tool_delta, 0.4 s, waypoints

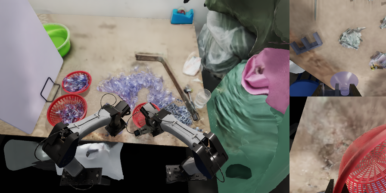R 52 880 313, -7 98 18, -40 -19 89, 10. L -152 907 303, -1 100 -2, 74 1 68, 36. Camera 957, 1 86 51, 100 -1 0

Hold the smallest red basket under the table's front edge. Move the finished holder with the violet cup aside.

R501502496499500500492 L500500500500500500495
